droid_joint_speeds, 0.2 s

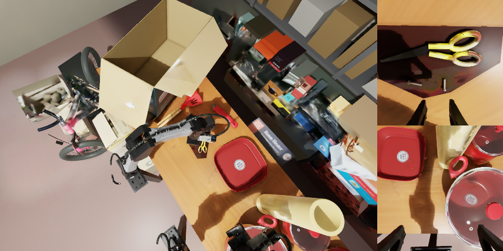R joints -13 78 99 -84 -5 -12, 279 -281 304, 47 -1 -89, -1 -100 1, 93. L joints -9 116 89 -62 0 37, 383 167 55, 3 -1 -100, -72 -70 -1, 30. Camera 207 -24 1032, 19 27 -94, 81 -58 0

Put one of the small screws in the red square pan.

[0.00, 0.00, 0.00, 0.00, 0.00, 0.00, 0.00, 0.00, -0.01, -0.04, 0.05, 0.02, 0.02, 0.67]
